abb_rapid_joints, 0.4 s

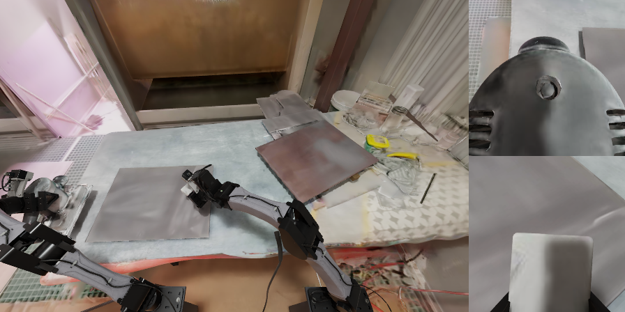R joints 56 135 117 -23 1 -1, 363 208 111, 43 60 -67, 82 -57 1, 53. L joints 68 138 148 -79 40 57, 296 759 197, 69 0 -72, 4 -100 4, 83. Camera -54 19 825, 66 2 -75, 1 -100 -2
T_ROB_R: MoveAbsJ [56.0,135.1,116.8,-23.0,1.1,-1.1], vmax, fine, tool0;
T_ROB_R: g_MoveTo 52.9;
T_ROB_L: MoveAbsJ [67.8,137.6,148.2,-79.4,40.0,56.6], vmax, fine, tool0;
T_ROB_L: g_MoveTo 83.0;

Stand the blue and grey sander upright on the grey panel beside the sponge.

T_ROB_R: MoveAbsJ [56.0,137.7,117.2,-23.7,1.0,-0.3], vmax, fine, tool0;
T_ROB_R: g_MoveTo 12.4;
T_ROB_L: MoveAbsJ [67.9,135.3,150.6,-77.5,43.4,57.2], vmax, fine, tool0;
T_ROB_L: g_MoveTo 41.8;
